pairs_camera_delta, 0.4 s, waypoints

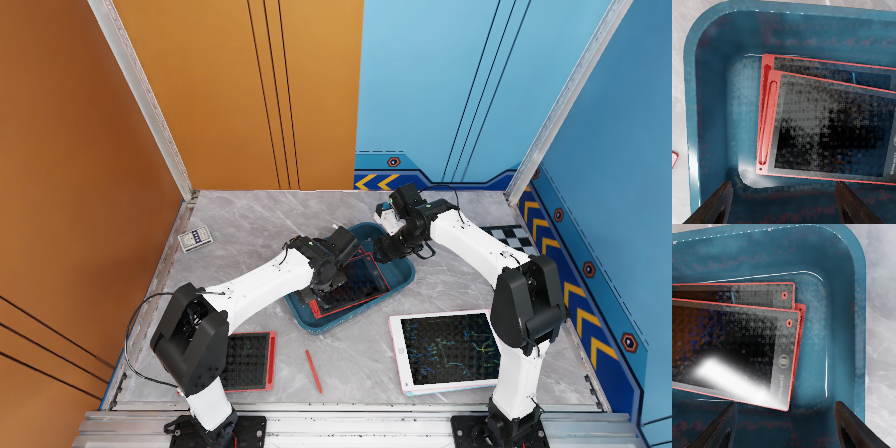R 139 81 916, -29 41 87, 87 -26 42, 71. L -46 153 855, -7 31 95, 86 -46 22, 74. Camera 875, 0 -64 -77

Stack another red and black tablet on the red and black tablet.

R: position x=-11 y=-11 z=+5 rotation rx=+1.5 ry=+0.5 rz=-2.3 grip=-1 | L: position x=-9 y=+0 z=+4 rotation rx=-1.6 ry=-0.4 rz=+0.5 grip=-1
